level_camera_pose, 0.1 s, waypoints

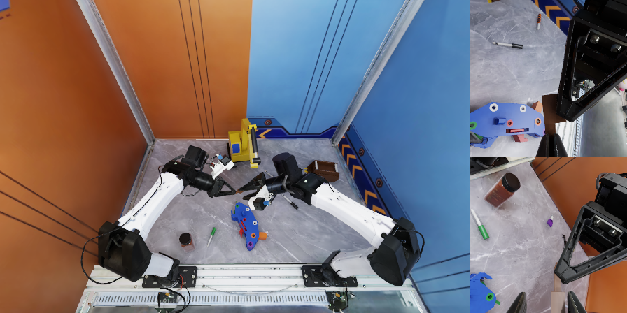R 32 624 355, -90 44 1, -37 -76 54, 35. L -12 624 362, 87 49 -7, 28 -61 -74, 7. Camera 874, 0 76 65, 100 0 0
R508656339410544501463424554035 L497656341587549493528439426007

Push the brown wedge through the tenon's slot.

R508654341411544505465423553035 L497656341587549493528440425000
